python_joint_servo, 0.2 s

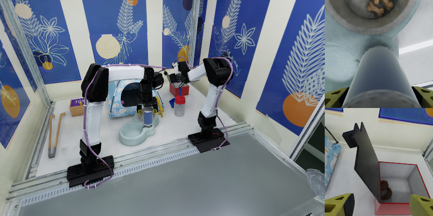R joints 4 82 45 17 11 -7, 445 -310 196, 93 -13 -34, -7 -98 17, 52. L joints -65 107 94 -75 -3 -48, 162 -16 134, 6 -2 -100, -29 -96 0, 56. Camera -586 180 670, 78 -30 -55, -35 -94 0
right.servo_j([0.076, 1.425, 0.777, 0.302, 0.191, -0.115])
right.gripper.move(0.052)
left.servo_j([-1.133, 1.869, 1.645, -1.307, -0.049, -0.834])
left.gripper.move(0.056)

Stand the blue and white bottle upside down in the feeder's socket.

right.gripper.move(0.050)
left.servo_j([-1.133, 1.859, 1.609, -1.260, -0.049, -0.843])
left.gripper.move(0.040)
